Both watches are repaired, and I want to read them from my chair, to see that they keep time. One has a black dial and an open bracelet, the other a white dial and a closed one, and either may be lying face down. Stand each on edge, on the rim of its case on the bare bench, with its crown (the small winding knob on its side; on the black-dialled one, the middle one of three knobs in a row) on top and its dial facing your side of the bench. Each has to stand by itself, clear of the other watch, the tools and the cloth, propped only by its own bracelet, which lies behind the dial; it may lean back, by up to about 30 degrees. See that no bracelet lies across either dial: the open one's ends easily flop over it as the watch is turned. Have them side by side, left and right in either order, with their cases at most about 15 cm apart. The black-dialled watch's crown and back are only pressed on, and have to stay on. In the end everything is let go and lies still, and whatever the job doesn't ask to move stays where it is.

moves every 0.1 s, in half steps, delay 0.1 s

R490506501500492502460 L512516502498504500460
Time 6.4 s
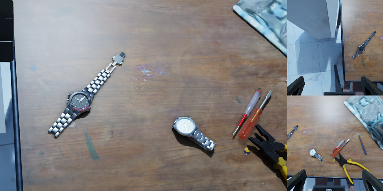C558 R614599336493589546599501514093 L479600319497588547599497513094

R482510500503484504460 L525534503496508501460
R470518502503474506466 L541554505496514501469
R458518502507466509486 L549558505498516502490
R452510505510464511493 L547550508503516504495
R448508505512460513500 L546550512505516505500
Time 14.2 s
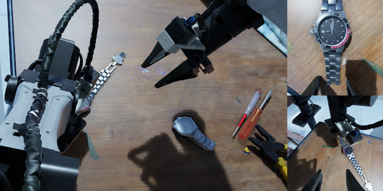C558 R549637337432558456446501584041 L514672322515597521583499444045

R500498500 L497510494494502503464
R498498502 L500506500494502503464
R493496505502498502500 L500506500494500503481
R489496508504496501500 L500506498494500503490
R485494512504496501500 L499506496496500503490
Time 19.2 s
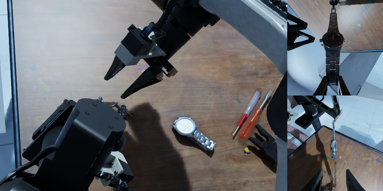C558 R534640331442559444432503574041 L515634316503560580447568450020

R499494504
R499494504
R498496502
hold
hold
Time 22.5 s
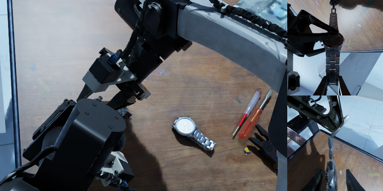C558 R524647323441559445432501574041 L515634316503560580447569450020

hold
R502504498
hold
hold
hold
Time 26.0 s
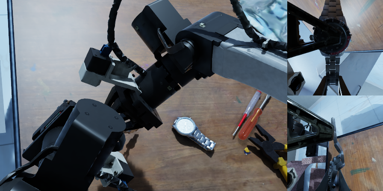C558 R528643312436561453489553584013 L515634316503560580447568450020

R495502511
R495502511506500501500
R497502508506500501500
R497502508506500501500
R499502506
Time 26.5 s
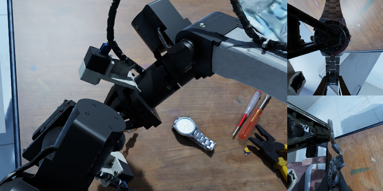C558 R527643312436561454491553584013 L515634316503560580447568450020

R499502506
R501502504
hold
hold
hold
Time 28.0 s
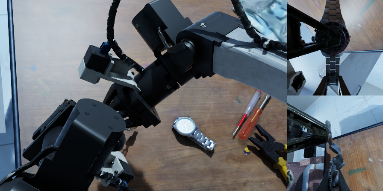C558 R527643313435562456491551585013 L515634316503560580447569450020

hold
hold
hold
hold
hold
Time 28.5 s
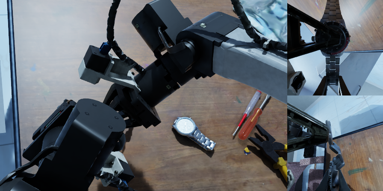C558 R527643313435562456491551585013 L515634316503560580447569450020

hold
hold
hold
hold
hold
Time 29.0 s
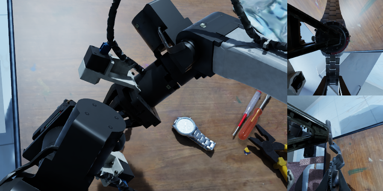C558 R527643313435562456491551585013 L515634316503560580447569450020

hold
hold
hold
hold
hold
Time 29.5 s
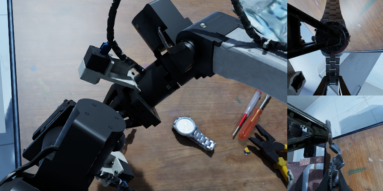C558 R527643313435562456491551586013 L515634316503560580447569450020

hold
hold
hold
hold
hold
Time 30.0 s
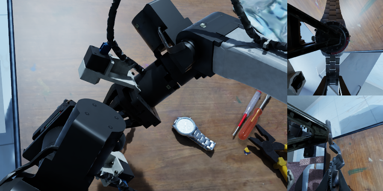C558 R527643313435562456491551586013 L515634316503560580447569450020

hold
hold
hold
hold
hold
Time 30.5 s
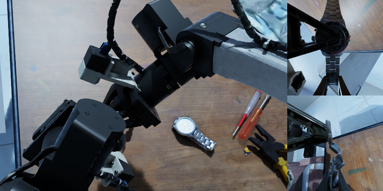C558 R527643313435562456491551586013 L515634316503560580447569450020

hold
hold
L500500500498500502525
L500500500500500502525
L498500500498500502517
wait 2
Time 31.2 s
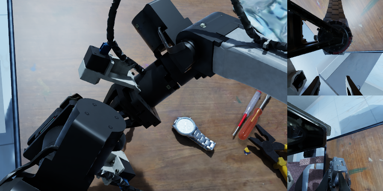C558 R527643313436562456491551586013 L515633316503560580448570450044

hold
hold
hold
L490484483
L482468470
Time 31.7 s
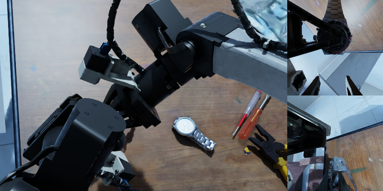C558 R527643313436562456491551586013 L515633316503560580448569450044

L479466466491492493500
L478470471482484484500
L483490480471476478500
L486512484462472473500
L490522487459470469500
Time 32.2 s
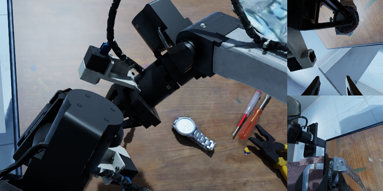C558 R527643313436562456491551586013 L512624313502563578456571444044

L490520489459470467500
R507496509505496495500 L493514495461468465500
R517492518509492491500 L496512499463470465500
R529492536520488481500 L498516502463470465500
R541496549528484472500 L500518502463470465500
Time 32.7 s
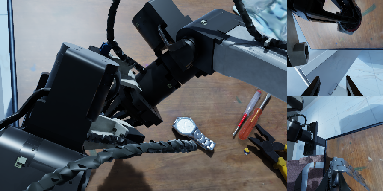C558 R528642314437564456489549587013 L509624314501578563481562424044

R554516553527482462500 L503518506463470463500
R563534548520480453500 L503514510465470462500
R562558538513478448500 L504516516463468463500
R559572532509478444500 L504518518463470463500
R551574521517482449500 L505520522463470463500
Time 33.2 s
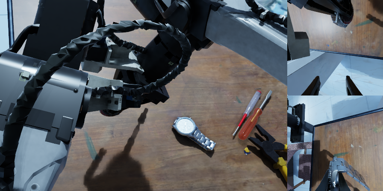C558 R533645324456581461487538592013 L508625319506588546509546412044

R542566514528484456500 L505520524463470463500
R534556510540488466500 L508520527463470463500
R521552509547490473500 L510522531460468461500
R515552518549494477500 L509524533460468461500
R506552531550500481500 L509524535460468461500
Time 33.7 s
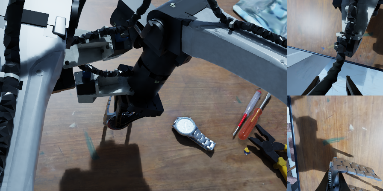C558 R540659323480593470485528595013 L507627329516594531533524409044

R503546536539504489500 L509526539460468461500
R502540532527506492500 L512526541460468461500
R500526530518506498500 L512528545458468461500
R499524522512504498500 L512528547458468461500
R504518516508504497500 L513530553458468461500
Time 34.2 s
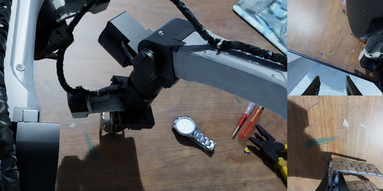C558 R539667325485598485484513598013 L507631343530594518553499415044

R508514511505504495500 L513530551459470463500
R509512507503504494500 L512526531463476469500
R511512505503504494500 L513524520470484476500
R511510505501504494500 L514520510477490483500
R511510505501504494500 L512518515484494488500
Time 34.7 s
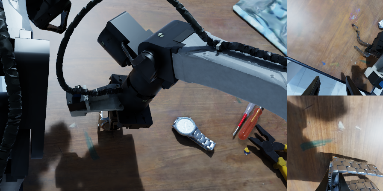C558 R539668326484598488484510598013 L507635356541591511563480425044

R510508501501504494500 L510522513485496490500
R508508501 L509524507485498490500
R506506499 L508524503485498492500
R502504500 L510522499485498492500
R502504498 L510520499485498492500
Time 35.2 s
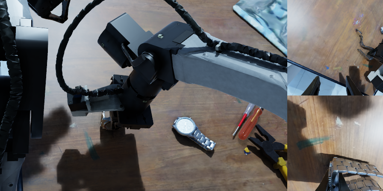C558 R540669327486598489486509599013 L507636362542590511564479426044

R502504498 L510520501485498492500
R502504498 L510524501485500492500
R502504498 L511524494485500492500
R502504500 L510522486485500492500
L512518482485500492500
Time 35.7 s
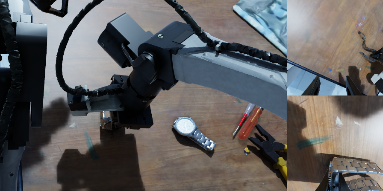C558 R540669327486598489486509599013 L507636365542590511564479427044

L512516482487500492500
L512516484487500492500
L512518484487500492500
L510518486489500493500
L507514491491500495500
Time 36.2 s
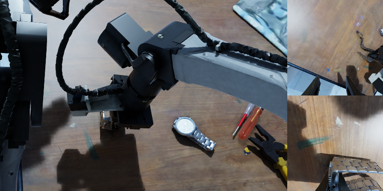C558 R540669327486598489486509599013 L507637364544589508564475427044

L503508494494500499500
L501506494
L499504496
hold
hold
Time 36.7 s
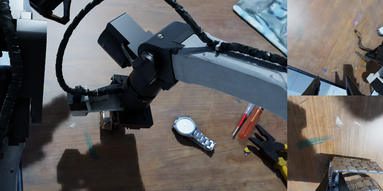C558 R540669327486598489486509599013 L508639363546589505563471428044

hold
R500500500500500500518
R500500500500500500518
R498496500500500500511
R497486505
R495478507
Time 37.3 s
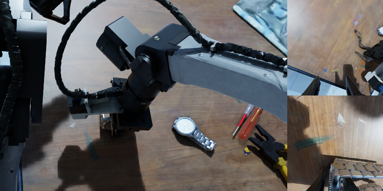C558 R540671326488598487486511598030 L508639363546589505563471428044

R497472506
R497462506
R499450508
R498436512505500505500
R496424517507500507500
R498408518507500509500
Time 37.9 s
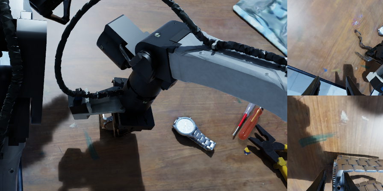C558 R541669325490598485487513598030 L508639363545589505564471428044

R503392520509502509500
R517384518512516513500
R528384516514530514500
R554400511514540514500
R572418506514546514500
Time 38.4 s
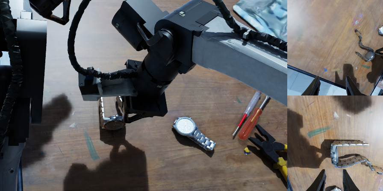C558 R544656328486598490494510599030 L508639363545589505564472428044

R561444502509536509500
R559456506512534511500
R560464510514534512500
R563468505512532513500
R566468513516534514500
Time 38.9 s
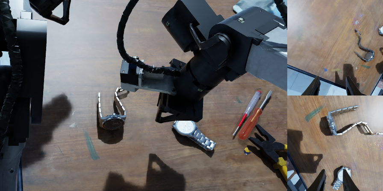C558 R559651327483598495517508598030 L508639363545589505564472428044

R565476515518534516500
R558482512518530514500
R556494515518532516500
R547500518520532515500
R543504518520532515500
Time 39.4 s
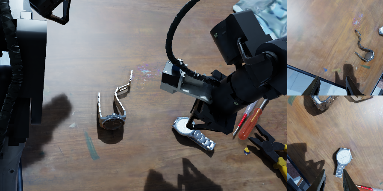C558 R575652325480598502538506592030 L508639363545589505564472428044

R523506521518522514500
R505504525520514513500
R498504527518510512500
R497500525518508512500
R496494527518506512500
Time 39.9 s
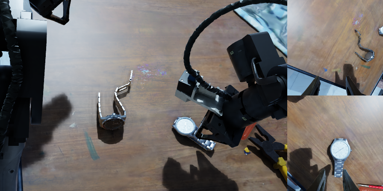C558 R582659325479598506549505587030 L508639363545589505564472428044

R495490525516506512500
R495490523516504512500
R495490523515504510500
R495492521514504510500
R493486521514504510500
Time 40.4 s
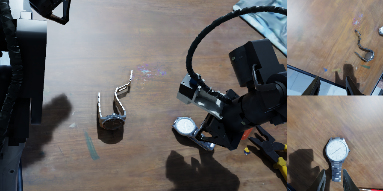C558 R583663325479597508551504586030 L508639363545589505564472428044

R491482521514504510500
R489480520514502510500
R488478518513502508500
R490478517511502509500
R490476515511502509500
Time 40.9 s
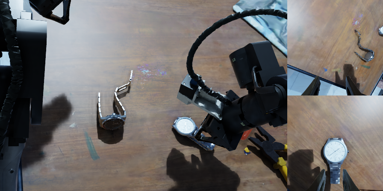C558 R583664326478597510552503585030 L508639363545589505564472428044

R490478514511500509500
R493484511509500507500
R495492507
hold
hold
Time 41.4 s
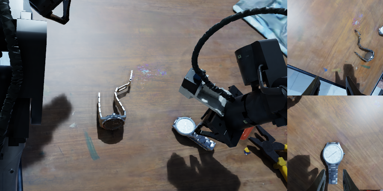C558 R582661328474595515552500585030 L508639363545589505564472428044

hold
hold
R502502500498500498526
R502502500498500498526
R502502500498500498514
hold
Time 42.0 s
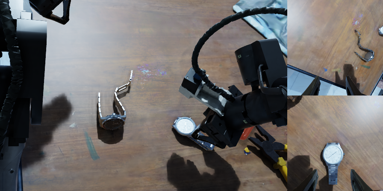C558 R582661328474595515552500585056 L508639363545589505564472428044

hold
hold
R498508500
R496512503
R496522503
R496528503
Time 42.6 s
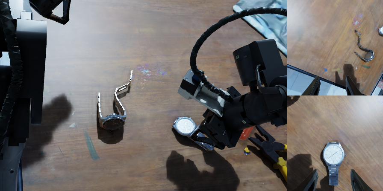C558 R582662328475596514552502585056 L508639363545589505564472428044

R496532501
R498524502
R499518504504502501500
R501516504
R502520500
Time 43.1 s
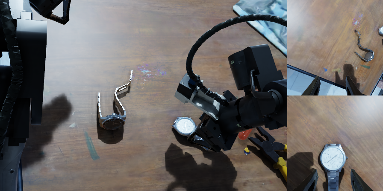C558 R582667327475596513553502585056 L508639363545589505564472428044

R502520498
R502520500
R502516502
R502510502
R500506502
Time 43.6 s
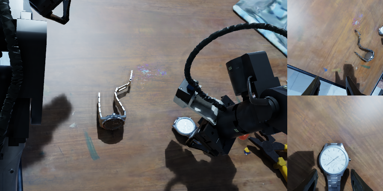C558 R583670327475596514553502585056 L508639363545589505564472428044

R500504502
R500504500
R500504500
R500504500
hold
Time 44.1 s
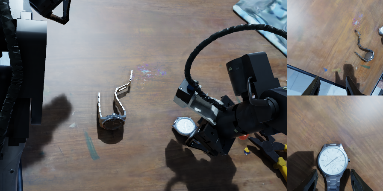C558 R583670327475596514553501585056 L508639363545589505564472428044

hold
hold
hold
hold
R500502498500500500460 L510500497500500498490
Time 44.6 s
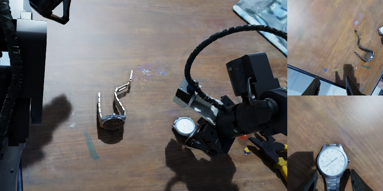C558 R583670327474595515553501585056 L508639363545589505564472428044

R500500498500500500460 L517498494500502498490
R500500498500500500472 L530492486500504500494
R500500500500500500487 L546484484504508499500
R500500500500500500487 L553480477504510499500
R500500500500500500487 L553480475504510499500
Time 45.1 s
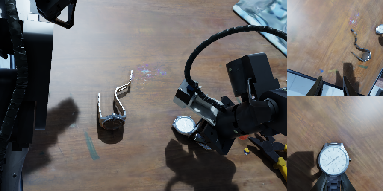C558 R583670327474596515553501585023 L512639360545589503562471427035

R500480500 L547484473504510499500
R500460500 L545488472502508500500
R500434502508494499490 L545488472502508500500
R497408510520490499490 L544488470502510500500
R495402519536482499490 L544488470502510500500
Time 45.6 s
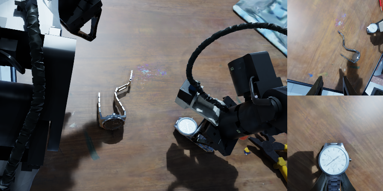C558 R583667326475596514553501585023 L521636353545589500556471422035

R495412521542476496490 L542490468502510500500
R495428519546472494490 L542490468502510500500
R495438519546470494490 L542492466502510500500
R497446521548470494490 L542492466502510500500
R496450527550470493490 L542492466502510500500
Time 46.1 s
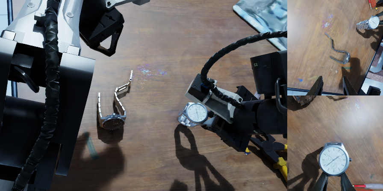C558 R583654327472590532541481589023 L530634346545589496550471418035

R492452533554470495490 L542492468502510500500
R489452538556470496490 L544494470502512500500
R485454540558470496490 L547496471502512500500
R484452543558470498490 L547498473502514500500
R484454547560470498490 L549498477502514500500
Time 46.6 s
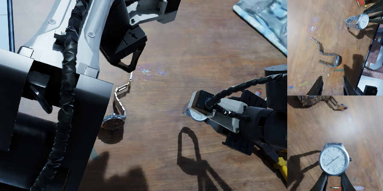C558 R582651329467582548524458588023 L539633339545589493542472414035

R482452547563470500490 L550498479502514500500
R478454547563468502490 L552500485500516500500
R478450549563468502490 L553500491500516500500
R477448552565468503490 L555502503500518500500
R475448552567466503490 L556510511500518500500
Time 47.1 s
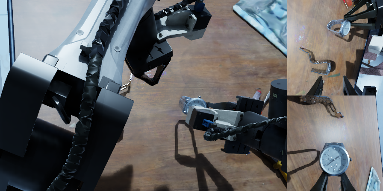C558 R582652332460569560507437577023 L549632334544589489532473409035

R475450552569466505490 L555524519496520501500
R473450550569466505490 L553532519492522503500
R476444544557474504490 L536528515492516503500
R473436542557474504490 L532526514494514503500
R475434542557476506490 L525526509492514503500
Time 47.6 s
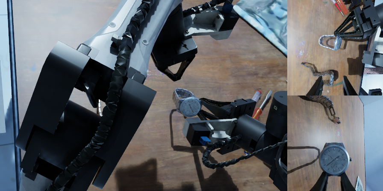C558 R580655336450555567495421561023 L558633338543589486523474406035

R481448537553478505490 L528524514494514501500
R484452528543482504490 L521528509494512503500
R484444528543484504490 L516532502492508503500
R484440528543486506490 L516528502492506503500
R487452526539486505490 L519528507494504501500
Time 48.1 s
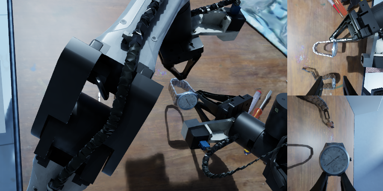C558 R578654339442543569490412546023 L562634340542589484518474405035

R489458522537486505490 L521532509494504501500
R489456524537486503490 L519534507494502501500
R489454522537488503490 L521532509
R491450519533490504490 L517528510
R492452515529494504490 L515526510
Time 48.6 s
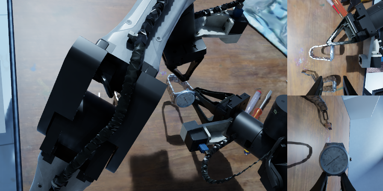C558 R577655341438537569488408537023 L564636340542589482517474405035

R494454515523496505490 L514524510
R494462513519496504490 L511522509
R495466511517498504490 L511522509
R497470510514498502490 L511522509
R499478508510500503490 L511520505
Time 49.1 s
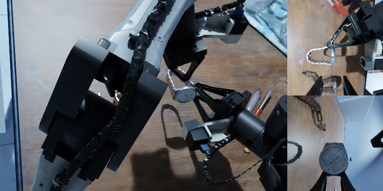C558 R577652342436530570488405530023 L564637341542589482517473405035

R499486506 L508512501
R499492504 L504502499
R501496504 L502496500
L500496500
hold
